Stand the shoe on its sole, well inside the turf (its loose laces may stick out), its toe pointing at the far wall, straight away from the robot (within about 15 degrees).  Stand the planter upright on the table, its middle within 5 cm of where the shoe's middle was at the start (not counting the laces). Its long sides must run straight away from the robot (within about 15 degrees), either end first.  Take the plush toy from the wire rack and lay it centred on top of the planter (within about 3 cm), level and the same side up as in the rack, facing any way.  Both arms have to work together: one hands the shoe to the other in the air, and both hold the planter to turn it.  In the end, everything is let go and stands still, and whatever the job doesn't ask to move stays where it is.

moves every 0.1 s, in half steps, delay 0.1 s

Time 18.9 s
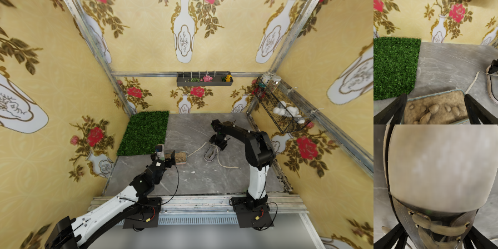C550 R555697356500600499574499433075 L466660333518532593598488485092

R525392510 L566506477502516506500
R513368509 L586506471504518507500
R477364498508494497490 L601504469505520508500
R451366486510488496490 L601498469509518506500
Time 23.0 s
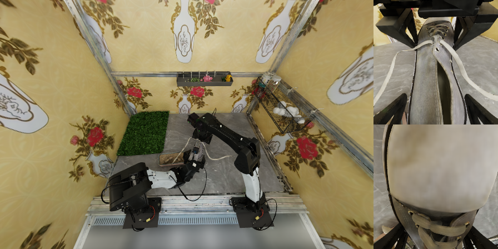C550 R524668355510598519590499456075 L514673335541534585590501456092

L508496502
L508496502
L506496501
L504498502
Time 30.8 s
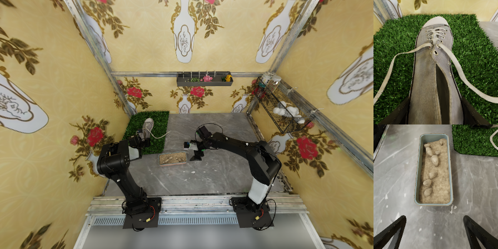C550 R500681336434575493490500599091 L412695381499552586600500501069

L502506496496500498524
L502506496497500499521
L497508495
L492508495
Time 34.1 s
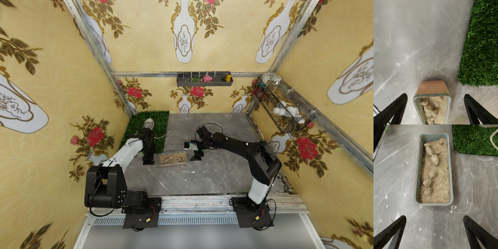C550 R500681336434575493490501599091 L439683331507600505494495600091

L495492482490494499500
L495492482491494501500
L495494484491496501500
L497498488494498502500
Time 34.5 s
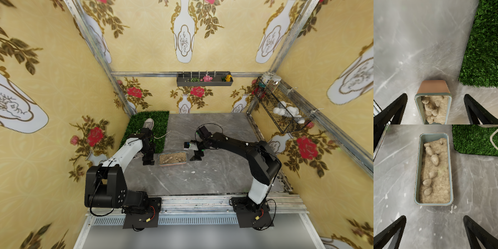C550 R500681336434575493490501599091 L439682330507600503492497600091

L497498492
hold
hold
hold
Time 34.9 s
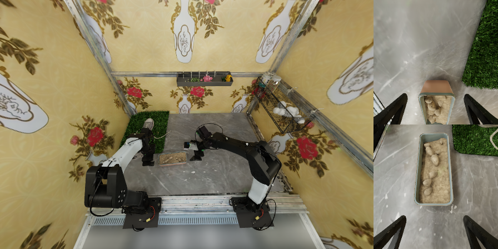C550 R500681336434575493490501599091 L439682329507600501491500600091

hold
R494514499 L502516503
R491528496 L508530505
R480550494 L516554506
R472572489 L524574504
R468578487 L534566505
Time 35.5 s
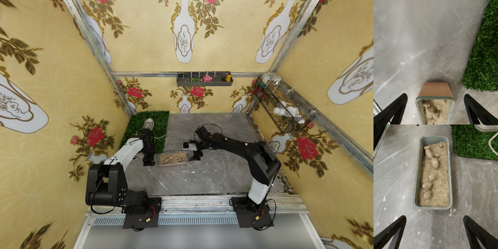C550 R498682335433574494489498599091 L440686329507600500490500600091

R466568488493502497500 L540548510
R462542496 L545526514507498500500
R458526501 L545518511
R453516504 L545514504
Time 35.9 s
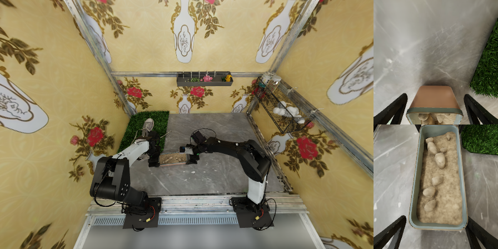C550 R492690333435575491487501599091 L446692330507600500491500600091

R450512503 L544512503
R459512503 L540508503
R467516504 L533504507
R482516505 L521502510
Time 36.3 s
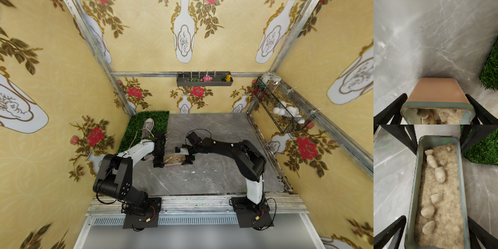C550 R485690332434575491487500599091 L453693330507600500491501600091

R490518506 L511502510
R497518507 L506504506
R497516507 L506502506
R497516507 L506502506
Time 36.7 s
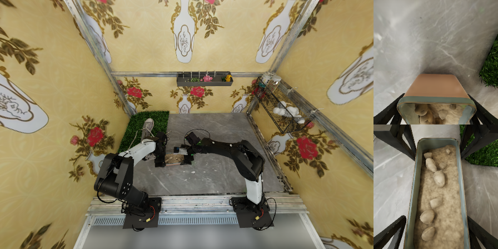C550 R484690332434575491488501599091 L454693330507600500489501599092

R496516505 L505502504
R498514504 L502502503
R498508504
hold
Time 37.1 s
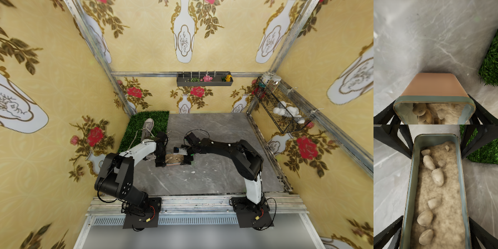C550 R483692333434575492489501599091 L455693331507600501490499599092

hold
hold
hold
R500502500500500500494 L499502498498500501494
R500502500500500500494 L499500498498500501494
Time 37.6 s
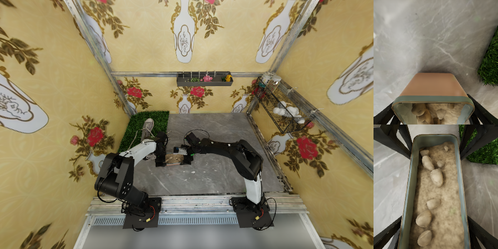C550 R483692333434575492489501599091 L455694331507600502490499599090

R502502499500500500488 L499500498498500501488
R502500499500500500488 L499498498500500500488
R502500499500500500488 L500498500500500500488
R501500497500500500488 L500498500500500500488
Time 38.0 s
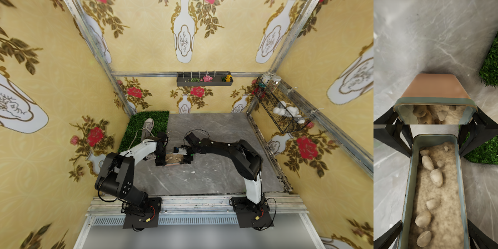C550 R483692333434575492489501599081 L455694331506600501490500599081

R501500497500500500494 L500498500500500500494
R501500497500500500494 L500498500500500500494
R502484499500500500494 L500480500500500500494
R502466499500500500504 L500464500500500500504
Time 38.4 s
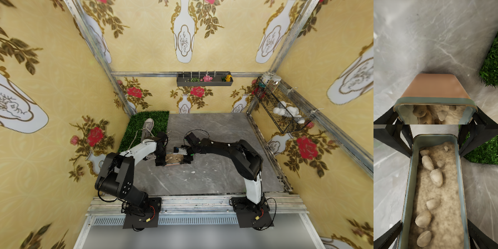C550 R483692333434575492489501599081 L455694331506600501490500599080

R513454494500512500500 L511452510500512500500
R525444491502524499500 L524444518501524497500
R538450481501546497500 L537452528502544496500
R543464475501560497500 L547468536501560494500
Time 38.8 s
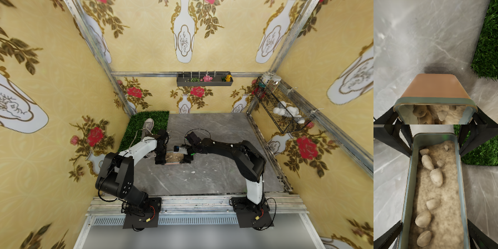C550 R484688333433574496496501600081 L456689332504600500496500600080

R539480472501570497500 L551482539500570496500
R537486476502574499500 L554488544501572494500
R531484482506574501500 L559486548503574493500
R529480486508574502500 L563484547505574492500
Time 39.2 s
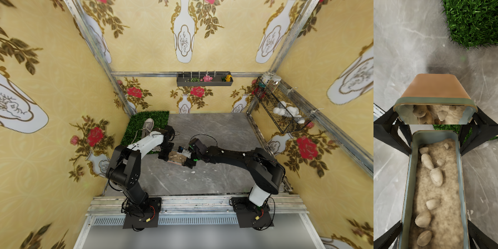C550 R492686328439577520535503594081 L465688338503600496535503594080

R529480489508574502500 L568482547503574493500
R526480488510574501500 L570484543503574493500
R526482488510574501500 L572484539502572492500
R526482488509572499500 L574486534500572493500
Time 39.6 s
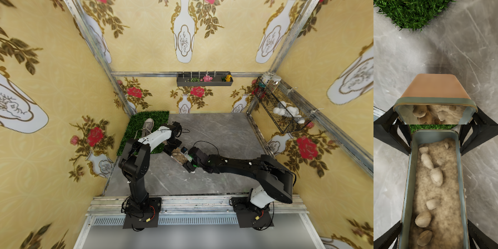C550 R496686326452577542568502573081 L475688346502600495568502573081

R526480488509572499500 L579486528500570493500
R527480490508572497500 L583486525497570492500
R522478493510570496500 L582484521497570492500
R518480498508570495500 L581486519498570494500
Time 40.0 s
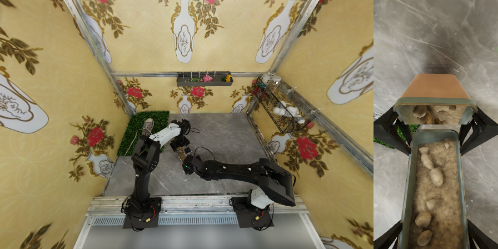C550 R499686324468577555588503547081 L486688350500600494589502546081

R516482499508566495500 L574488512498566494500
R518484498508562495500 L571488507498560494500
R515482498510546494500 L556488502498546494500
R515482498509534492500 L542488499498532494500
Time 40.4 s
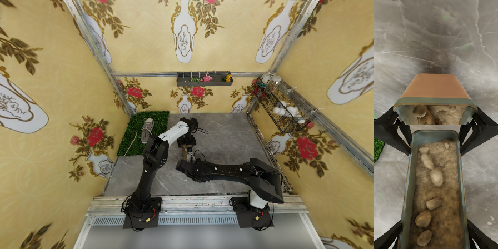C550 R501686324489577562599503513081 L497688353499600494599502513080

R512482500509518492500 L524488497497518495500
R509482499509508492500 L513488499498508497500
R510482501509502492500 L507488500500502496514
R508482502509500492500 L506488501500500496512
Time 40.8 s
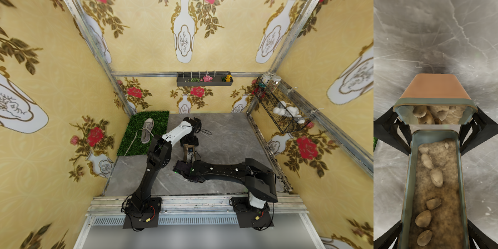C550 R501686324496578563600502503081 L501688352499600493600502502082

R508482505510500494500 L506488501500500496509
R504466517515502498500 L504492500
R501460523518504503500 L503496498
R499460524518504503500 L501500497
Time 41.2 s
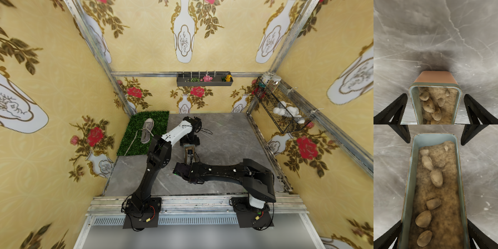C550 R502689321499580560600498505081 L502686353500600493600501502092

R499460524518504503500 L501482497
R500462522517504504500 L501466497
R497464518515502505500 L487440499508508495500
R495470515512502504500 L471424495515516493500
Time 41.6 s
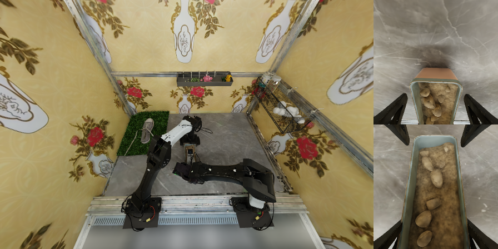C550 R503688322500578562600497504081 L502684353501600493600499502092

R495478510508502505500 L439428489530534488500
R495488508 L419432495548548479500
R512500504 L405444504561558473500
R528506503 L415450526572564468500
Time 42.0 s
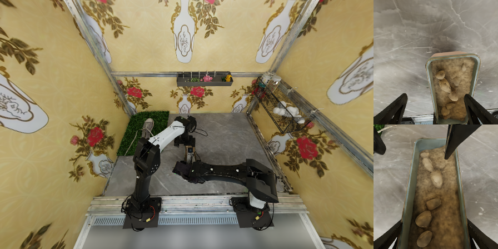C550 R502684324499575566600498503081 L489674345507600503599493485092

R565508508 L426456540578568467500
R601514516 L430462528574574471500
R623522518 L438460530576574470500
R622526517493498497500 L442450532578574469500
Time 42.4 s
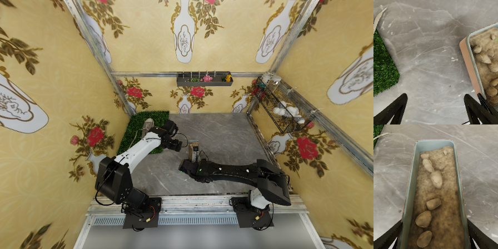C550 R513682326499574568600499502081 L474670345524594525591488460092

R610528513493494500500 L456450528573570473500
R600528512492490503500 L467452523566564477500
R592530510492488505500 L489462519553554483500
R584532508490486506500 L499470513544544486500
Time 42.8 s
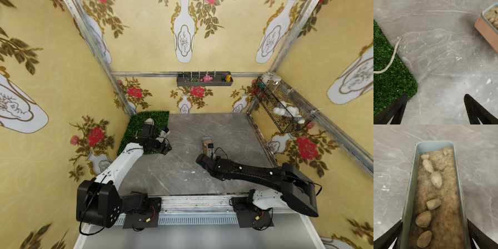C550 R536681331505572569600496497081 L462666346543581540576491436092

R561536506490484506500 L512476511531532489500
R538540504489482509500 L513480509523522492500
R506550501490482511500 L514482510520514494500
R485558498490482514500 L509484511516510495500
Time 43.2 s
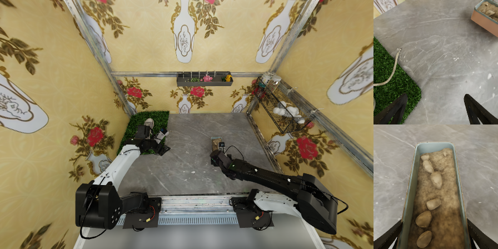C550 R552683333508573568600493495081 L462664346551575541567494426092

R469558496493482514500 L506486510514506496500
R465556497492484517500 L505486508514506496500
R466546498494486516500 L503490508512504497500
R467538497492488517500 L502492506508502497500
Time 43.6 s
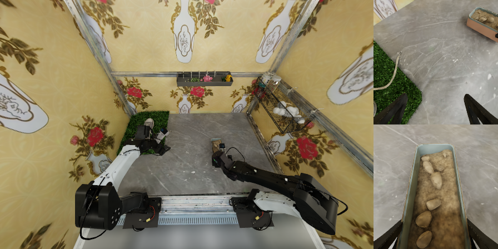C550 R553688333506573568600492499081 L462663347553573543565496424092

R469532496494490516500 L502496506
R471532495491490515500 L500498504
R472534494490490514500
R473534491490490514500
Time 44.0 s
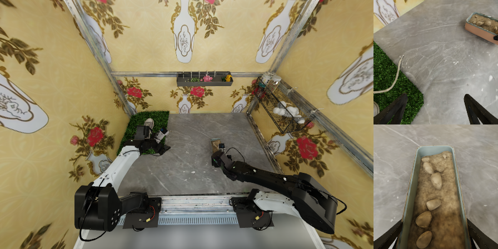C550 R553688333505572569600494499081 L463662348555571544564498424092

R475532490489490512500
R480530487488490510500
R483526485485490507500
R488524481486492504500
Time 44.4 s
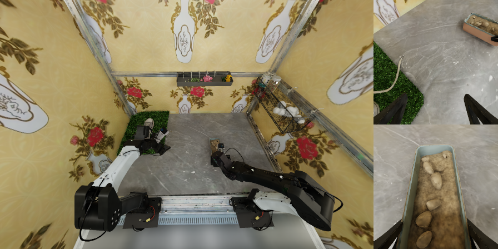C550 R550689335501571570600499500081 L463662348555571545564498424092

R492522479487492501500
R494520480488494500500
R501518483489496498500
R503516486491498496500
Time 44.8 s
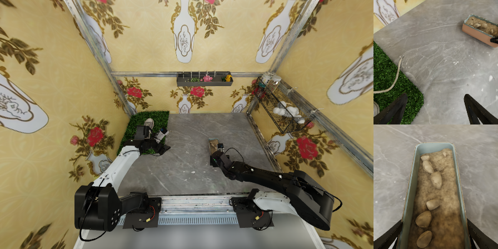C550 R549690334498572569600501502081 L463662348555571545564498424092

R506514487492498495500
R507512488493498497500
R508510490495500496500
R506508491
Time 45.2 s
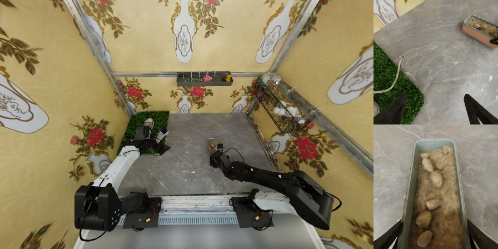C550 R549691334498574567600501503081 L463662348555571544564498424092

R504504495
R505502497
R503502498
R504500500
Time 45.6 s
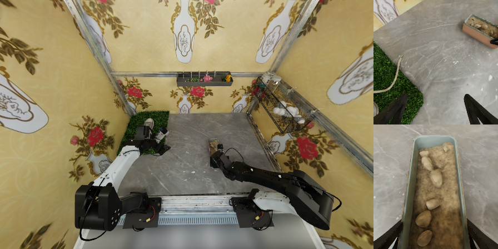C550 R549692333497575566600500503081 L463663348555571544564498424092

R504500500
hold
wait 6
R503500501501500497514
R503500501501500497512
